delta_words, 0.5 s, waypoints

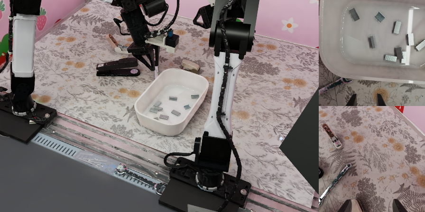R 131 609 1061, -53 60 61, 79 8 61, 48. L -30 674 906, 33 93 -16, -43 -1 -90, 24. Camera 795, -1 69 73, 100 2 0

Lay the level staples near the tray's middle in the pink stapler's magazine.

R right 22 up 19 near 16 tipaway 2 cw 5 tipright 2 close 1 L right 42 down 26 near 70 tipnear 1 cw 11 tipright 2 open 1
